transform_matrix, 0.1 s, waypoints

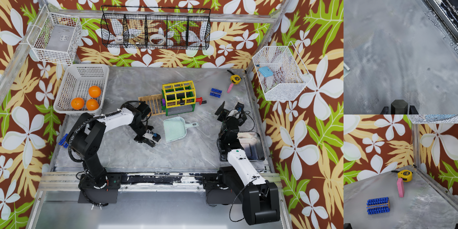R 321 -345 203, 92 -37 -13, -38 -91 -13, 92. L 184 56 50, -36 -49 -79, -82 57 3, 16. Camera -161 -26 981, 49 -2 -87, 0 -100 2
right matrix: 0.069 -0.382 0.922 0.321 -0.169 -0.915 -0.366 -0.345 0.983 -0.130 -0.128 0.203; gripper: 0.092
left matrix: -0.436 -0.824 -0.362 0.184 -0.665 0.566 -0.487 0.056 0.606 0.029 -0.795 0.050; gripper: 0.016

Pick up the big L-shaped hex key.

right matrix: 0.069 -0.382 0.922 0.321 -0.169 -0.915 -0.367 -0.345 0.983 -0.130 -0.128 0.203
left matrix: -0.440 -0.818 -0.370 0.190 -0.627 0.575 -0.526 0.059 0.643 0.001 -0.766 0.041; gripper: 0.015
